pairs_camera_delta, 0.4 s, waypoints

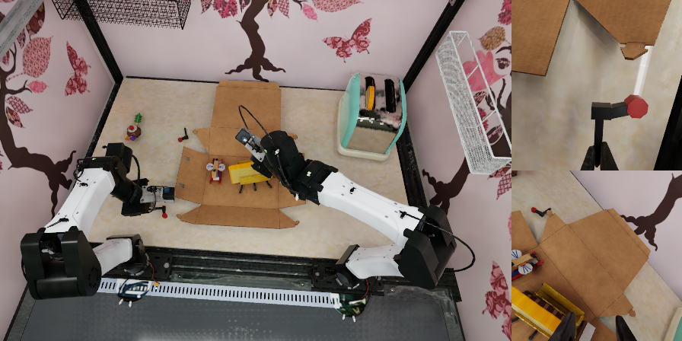R 12 -70 831, -37 -44 82, 60 -78 -15, 32. L -312 111 899, 24 46 85, 5 87 -49, 5. Camera 915, 2 -50 -87

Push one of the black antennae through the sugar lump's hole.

R: position x=+0 y=+0 z=+0 rotation rx=+0.0 ry=+0.0 rz=-0.1 grip=+1 | L: position x=+0 y=+1 z=-6 rotation rx=+0.2 ry=-0.5 rz=-0.3 grip=-5
